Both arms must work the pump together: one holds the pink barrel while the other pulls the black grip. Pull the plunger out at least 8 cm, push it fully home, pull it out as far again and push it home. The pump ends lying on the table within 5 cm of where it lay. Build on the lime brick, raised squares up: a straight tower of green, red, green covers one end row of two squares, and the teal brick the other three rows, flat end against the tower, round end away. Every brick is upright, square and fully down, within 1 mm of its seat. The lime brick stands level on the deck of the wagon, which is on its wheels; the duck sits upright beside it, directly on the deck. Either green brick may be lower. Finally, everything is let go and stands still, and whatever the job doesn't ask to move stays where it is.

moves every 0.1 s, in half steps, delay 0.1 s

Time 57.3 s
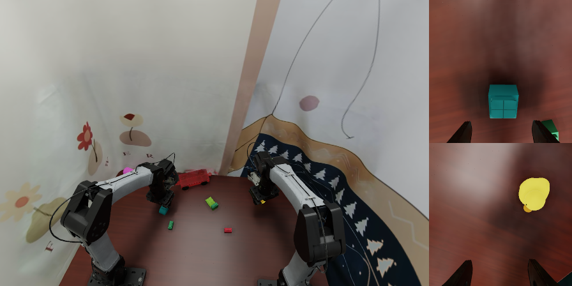C546 R549690347500600499591500542055 L440707349499600498594500465059

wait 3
L502510500
L504518500502502500500
L502518498
L502520494
L502520496
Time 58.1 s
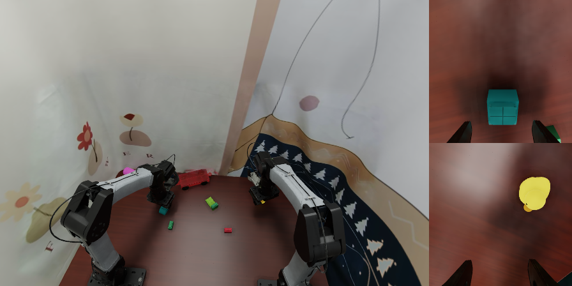C546 R549691347500600499591500542055 L440709349500600500594500465059

L502522496
L502524496
L502526496
L502528494
L501524492494502502500
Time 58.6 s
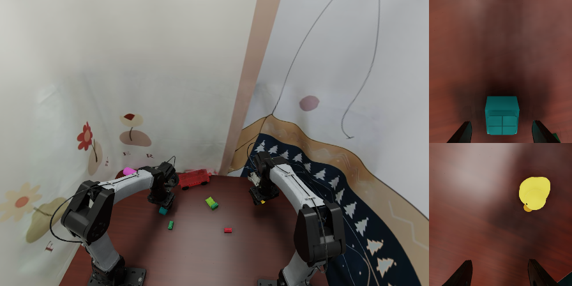C546 R549691347500600499591500542055 L441711349501600501593500464059

L499518492494502502500
L500514494
L500512496
L500512496
L500512496
L500510496
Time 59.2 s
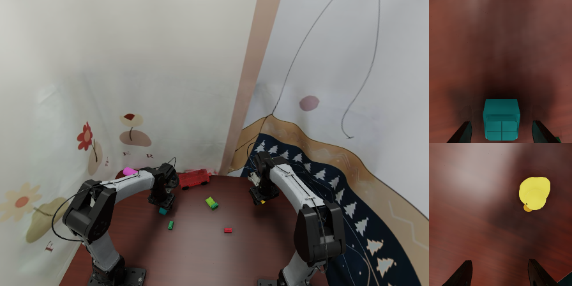C546 R549691347500600499591500542055 L441713349500600501593500464059

L502506498
hold
hold
hold
hold
L500498500500500500460
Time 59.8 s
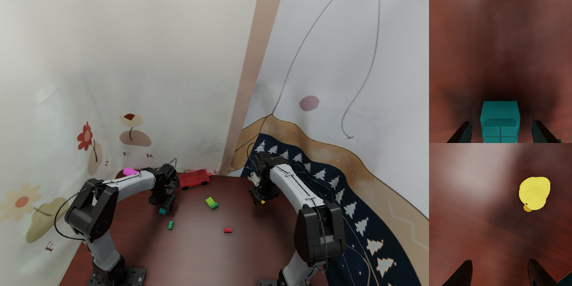C546 R549691347500600499591500542055 L441714348500600499593500464059

L500498502500500500460
L500498502500500500480
L500500500500500500488
L500500500500500500488
L500500500500500500488
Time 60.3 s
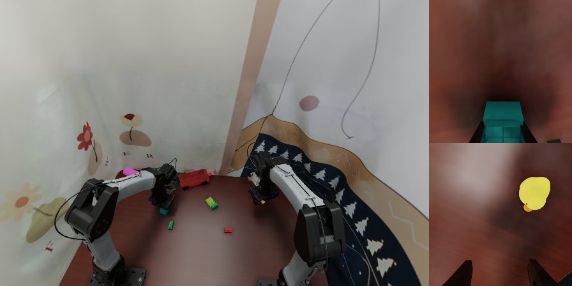C546 R549691347500600499591500542055 L441714348500600499593500464030

L502482502500502500490
L504466502500506500490
L519456509502520498490
L534450521508536495490
L544456527508546495490
L544468523506550498490
L542478521504552498490
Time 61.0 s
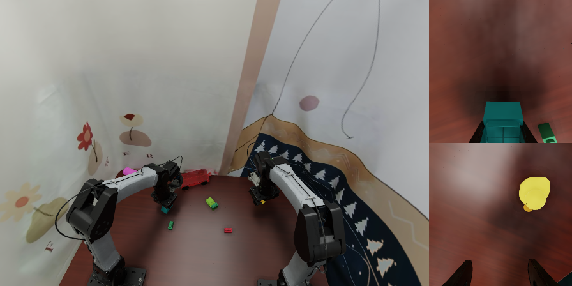C546 R549691347500600499591500542055 L445708349499600498586500449030

L539484517502554500490
L539484517504554498490
L540482519504554498490
L540482519504554498490
L540482519504554500490
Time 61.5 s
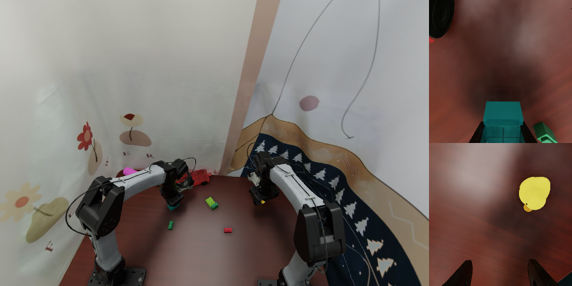C546 R549691347500600499591500542055 L452707350499600498568499426030

L542482519504554500490
L542482519502554500490
L540482519504554498490
L540484519504554498490
L539482517504556498490
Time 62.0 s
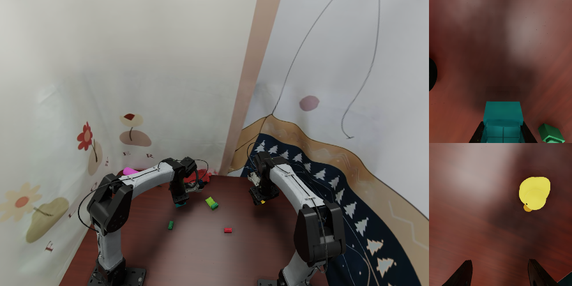C546 R549691347500600499591500542055 L461706353499600499537499407030

L541482517502556500490
L541482517502556500490
L541484517504556498490
L539484517504556498490
L539484517504554498490
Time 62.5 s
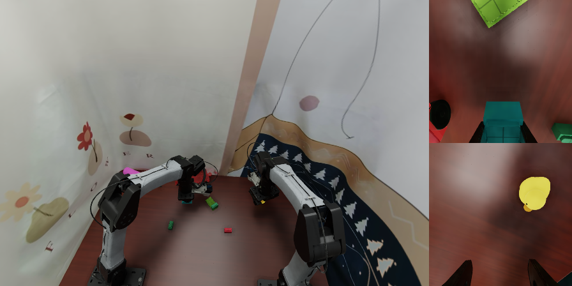C546 R549691347500600499591500542055 L469704355499600499504499400030

L541484517504554498490
L541484515502556500490
L541484515502556500490
L541484517502556498490
L541484517502556498490
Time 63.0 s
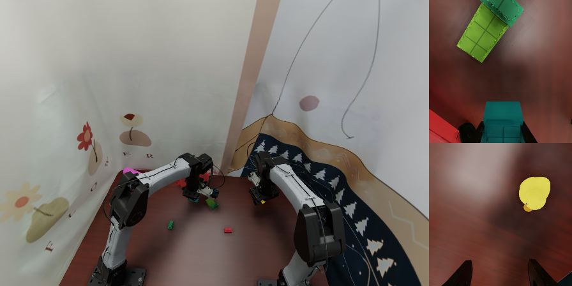C546 R549691347500600499591500542055 L476703357499600499471499404030

L541484515504556498490
L541486515504556498490
L541486513502556498490
L539488515502554498490
L541488515502554498490
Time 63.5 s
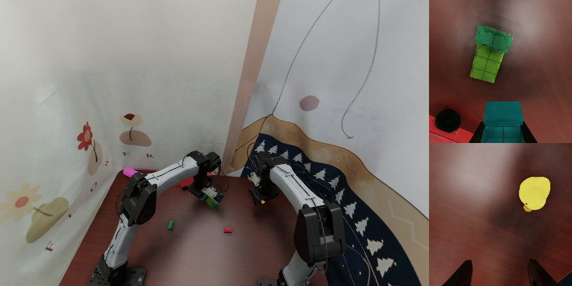C546 R549691347500600499591500542055 L484702359499600499441499419030

L537500511502548498490
L531510508502540498490
L522516504500532498490
L514508505500522498490
L514504505502512498490
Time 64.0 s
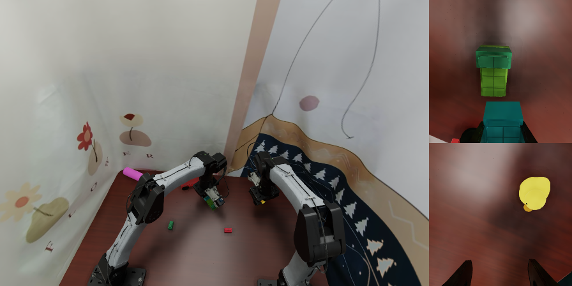C546 R549691347500600499591500542055 L489704360498600498423497437030

L518502503504506496490
L520504500504504496490
L518508499
L514512495
L510514497
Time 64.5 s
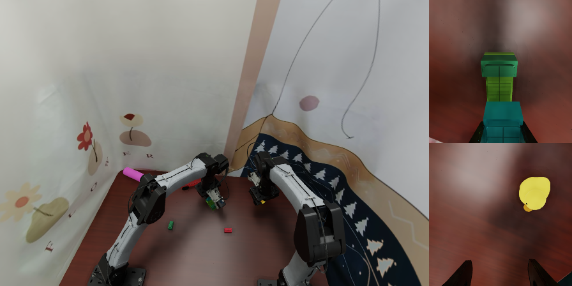C546 R549691347500600499591500542055 L492705360500600500420500440030

L506512498
L502508498
L502506500
L502504500
L502504500
L502504500
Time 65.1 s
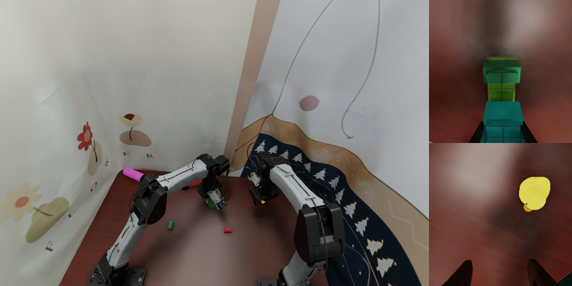C546 R549691347500600499591500542055 L492706359500600500420499440030

hold
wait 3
L504502496
L507504491
L509508489
L507510487
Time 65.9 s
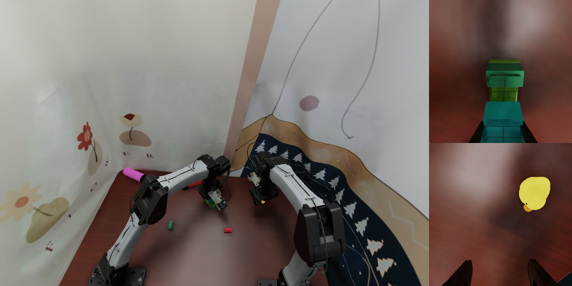C546 R549691347500600499591500542055 L494707359500600500420500440030

L505512486
L503512486
L503510488
L501510488
L499508492
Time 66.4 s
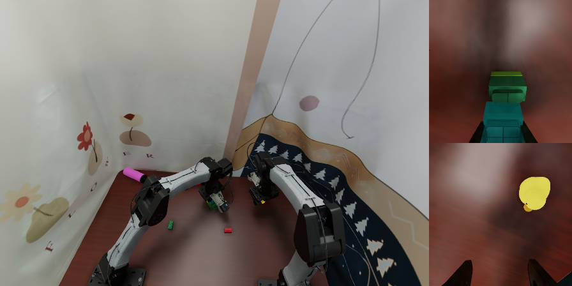C546 R549691347500600499591500542055 L496708357500600500420500440030

L498508494
L496504496
L496504496
L496504496
L496504496
L496504496
L498502498
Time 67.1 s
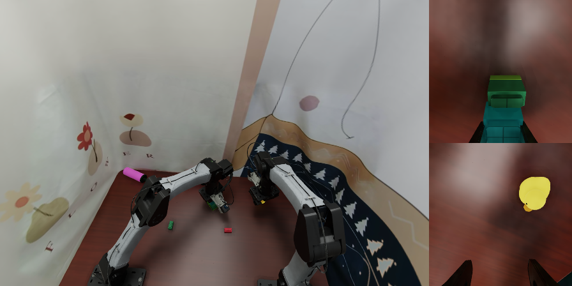C546 R549691347500600499591500542056 L496709356500600500420500440030

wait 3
L500500500
L500502498
L500504498498500500490
L502504496
L502504496
L502506496498500502490
L502508496
L502510496
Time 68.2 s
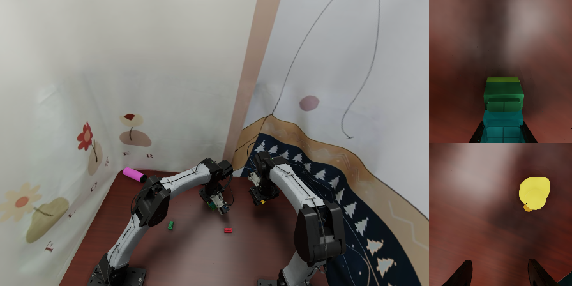C546 R549691347500600499591500542056 L495710356499600499420499440030

L500510494496500502490
L498516494496500504490
L495520492494500504490
L493524491495500506490
L487544483489500511490
L478562478485500515490
L472580472482500520490
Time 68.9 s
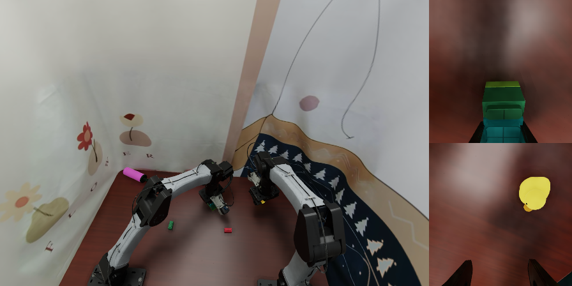C546 R549691347500600499591500542056 L495711355498600499420498440031

L465598465478500524490
L465598465478500522490
L465596467478500522490
L476564476483500515490
L489530487491500507490
L498514494494500502490
L504498500498500498490
L504498502
hold
L504500500
L504500500
L504500500
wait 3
L504500500498500498526
L504500500498500498526
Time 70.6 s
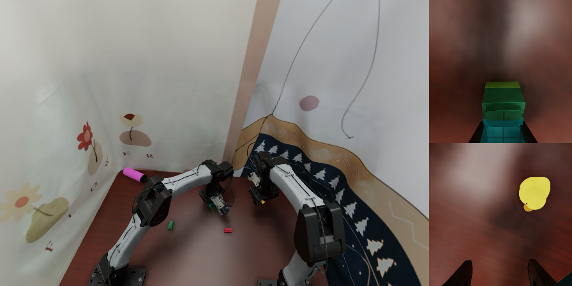C546 R549691347500600499591500542056 L495711355498600499420497440031

L504498502500500498517
L504492504
L502488506
L502490504
L502474506
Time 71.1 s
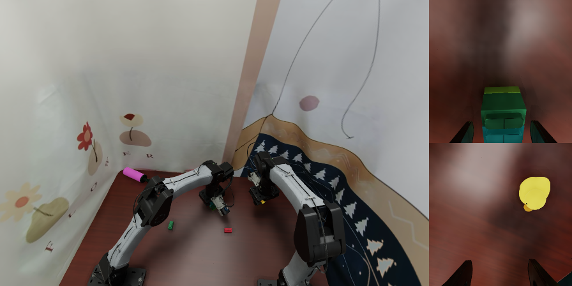C546 R549691347500600499591500542056 L496713355498600497420497440055

L504458506
L501432508
L499420508
L497438508
R487504493500504500500 L470460506504496498500
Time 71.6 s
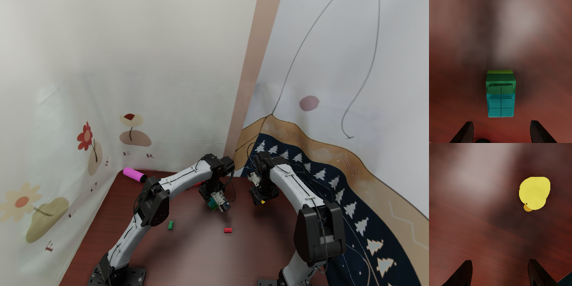C546 R549691347500600499591500542056 L496701355498600498420497440055

R477510486500508500500 L438478499500494500500
R470514480500512500500 L417474497500492500500
R454516474502518502500 L412458503506490496500
R441518469506524502500 L412452501507490493500
R437518465506526502500 L413460495506492496500
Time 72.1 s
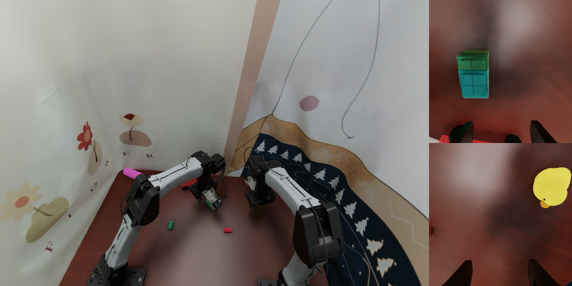C546 R544694342501600496593500537056 L484699354496600496424494436055

R435522461504530502500 L411468495506492496500
R435522463504534502500 L407472493504492498500
R437522463504534502500 L409472493504494498500
R435522463504534502500 L411472493506494498500
R437522463504534502500 L413474493506494498500
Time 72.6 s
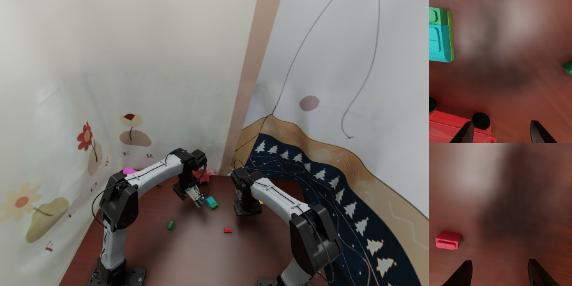C546 R531700333502600497597499524056 L467695354498600496429496430055

R439520467504534502500 L415476493504494498500
R458514477504528502500 L437482495506496498500
R465514483504524502500 L447486494
R468516482502522502500 L453488492504500498500
R468516482502518502500 L451486492
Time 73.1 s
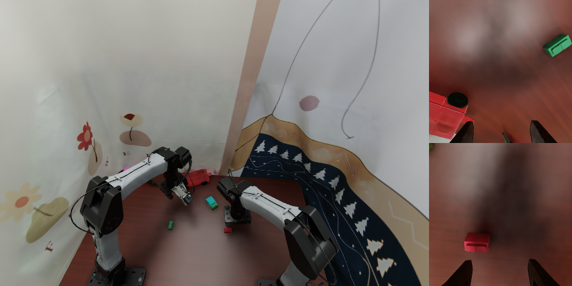C546 R522703328501600498599499511056 L456692353499600497432497426055

R473516484500516500500 L457486493504498498500
R477516488500514500500 L463488491
R479516490500512500500 L469490490
R481518491500510498500 L469490490504500500500
R483518489498508498500 L471490492
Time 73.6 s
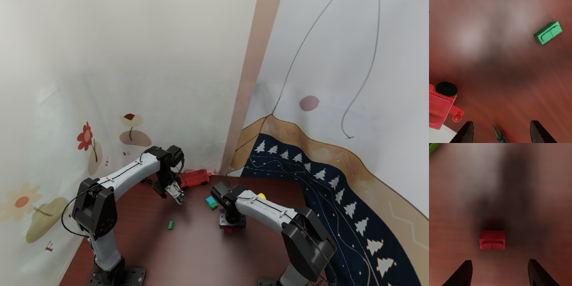C546 R517705324500600500600500502056 L449691353499600497434497425055

R483518491498508498500 L471490490504498500500
R483516493500506500500 L471492492
R488514497 L477494492
R492512497 L481494491
R496512498 L485494491
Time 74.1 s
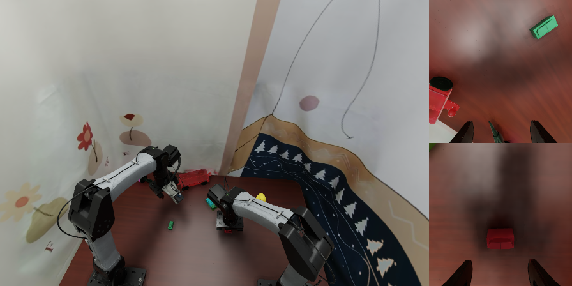C546 R515706323500600500600500499056 L446690353499600497435498424055

R496512498 L485494491
R496510498 L485494493
R494510500 L485494491
R496508498 L490494495
R498506498 L494498498
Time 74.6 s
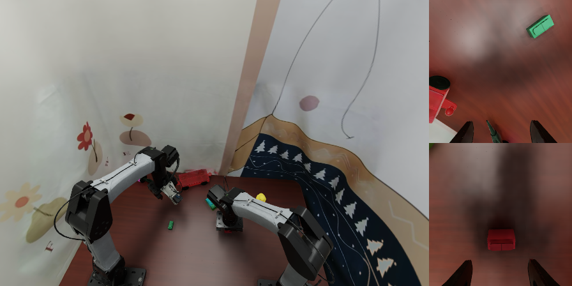C546 R514706323500600500600500498056 L445690352500600498435498424055

L496500500
L496502500
hold
hold
hold
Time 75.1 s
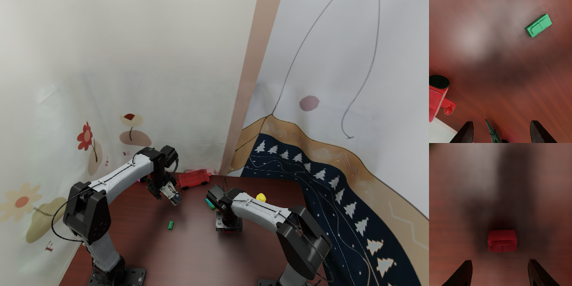C546 R514707323501600499600499498056 L444689352500600498434499425055

hold
R500508504
R500514506500498500500
R504522506
R506522505498496498500
R506520505
R504516506
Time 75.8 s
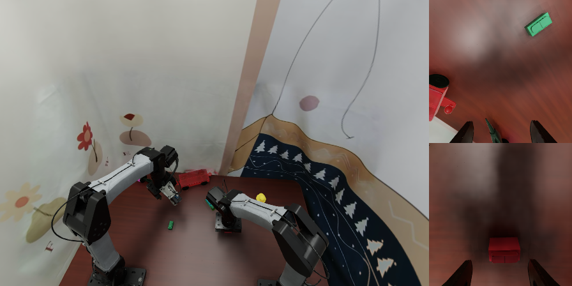C546 R514711323501600499600499499056 L444689352499600499434499425055

R504514506
R506514505
R506516505
R506514505500496500500
R506508505
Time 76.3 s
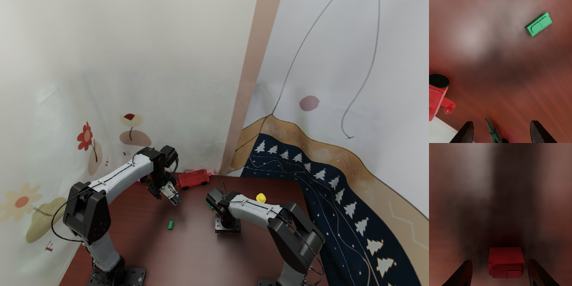C546 R513714324501600499600499500056 L444689352499600499434499425055

R506502505
R506500505
R506500505
R504500504
R502500504
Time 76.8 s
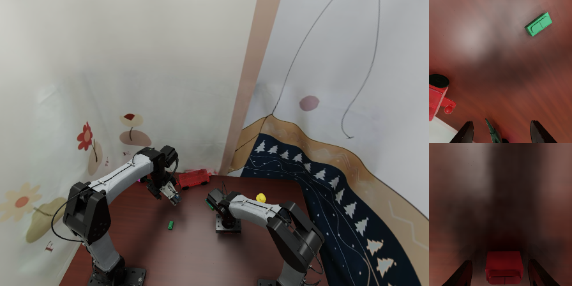C546 R514715324501600499600499501056 L444689352499600499434499425055

hold
hold
hold
hold
R500498500500500500462 L499500490500492500500
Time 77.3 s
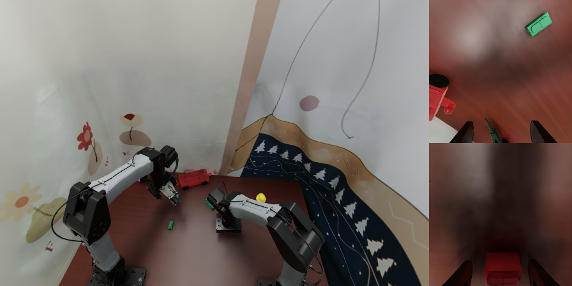C546 R514715324501600499600499502056 L444689352499600499434499425055

R500498500500500500462 L500500480500486500500
R498484502500500500482 L499500460500472500500
R498468502500498500488 L502500446500460500500
R482454520500486500488 L503500438500454500500
R459438543504472506488 L507500435500450500500
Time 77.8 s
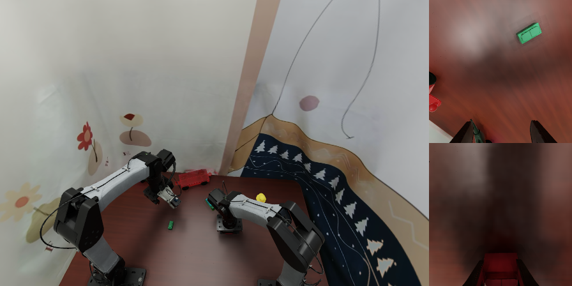C546 R516714323504600496600496502030 L442689345499600499445499416055

R443444563507462509490 L507502435498448500500
R447460558504456506490 L505504435498446500500
R450472554502452502490 L505504435498446500500
R450472552502450502490 L505504433500446500500
R448468554502450504490 L507504433500446500500
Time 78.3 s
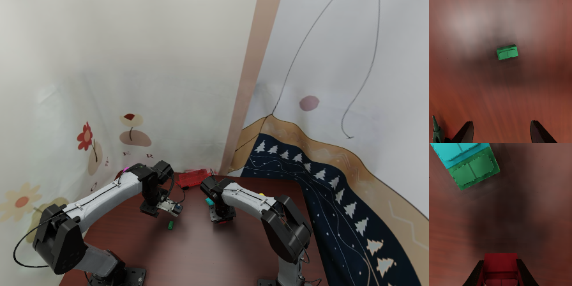C546 R507707333502600498597498525030 L442689332499600499473499404055

R452468554502452504490 L505504435498448500500
R463474539502464504490 L504504455498460500500
R469478535502468502490 L504504476496474502500
R472480530502470502490 L503504486496484502500
R471482534502472504490 L503504490494492502500
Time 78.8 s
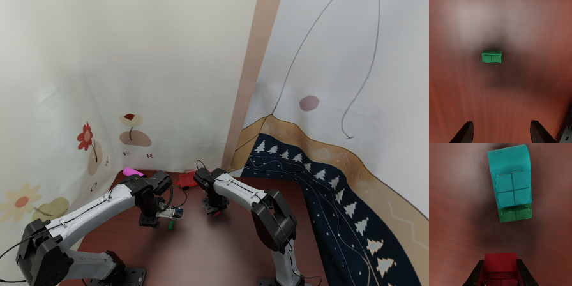C546 R500704340503600497588499548030 L442689324501600501497501400055

R474482530502476502490 L503504490494498502500
R482484522502484502490 L503504490
R489490519502490502490 L504504494
R495494516502494502490 L502504494
R498498520 L502504496
